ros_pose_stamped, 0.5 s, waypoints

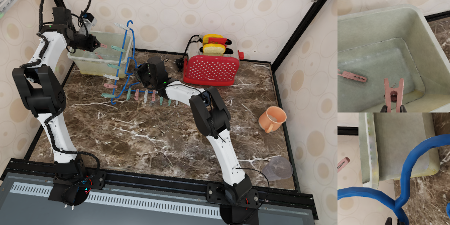R 481 168 129, 53 79 -32, -12 -31 -94, 6. L 549 342 208, 66 -32 -68, -34 -93 11, 12. Camera -148 -47 837, 51 3 -86, 11 -99 3
right_pose: {position: {x: 0.4813, y: 0.1685, z: 0.1286}, orientation: {x: -0.786, y: 0.208, z: -0.190, w: 0.550}}
right_gripper: {position: 0.0062}
left_pose: {position: {x: 0.5485, y: 0.3417, z: 0.2083}, orientation: {x: 0.907, y: -0.136, z: 0.380, w: 0.119}}
left_gripper: {position: 0.0118}

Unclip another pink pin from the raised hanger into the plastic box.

right_pose: {position: {x: 0.4812, y: 0.1684, z: 0.1288}, orientation: {x: -0.786, y: 0.208, z: -0.190, w: 0.550}}
right_gripper: {position: 0.0000}
left_pose: {position: {x: 0.5879, y: 0.3543, z: 0.2053}, orientation: {x: 0.898, y: -0.142, z: 0.410, w: 0.071}}
left_gripper: {position: 0.0000}
